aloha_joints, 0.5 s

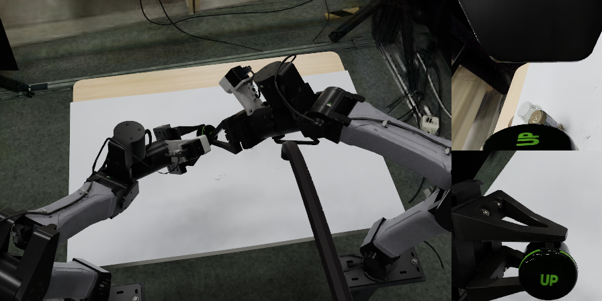R joints 49 75 73 -38 -10 22, 228 1 260, 35 69 -63, 61 -68 -40, 69. L joints -34 68 29 28 29 47, 264 42 205, 45 -88 -17, -71 -23 -67, 37. Camera -343 84 1043, 56 -8 -83, -14 -99 1
[-0.587, 1.184, 0.514, 0.495, 0.508, 0.827, 0.41, 0.847, 1.306, 1.278, -0.664, -0.182, 0.381, 0.76]

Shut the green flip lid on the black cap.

[-0.587, 1.181, 0.507, 0.474, 0.501, 0.822, 0.00, 0.838, 1.278, 1.265, -0.706, -0.156, 0.375, 0.76]
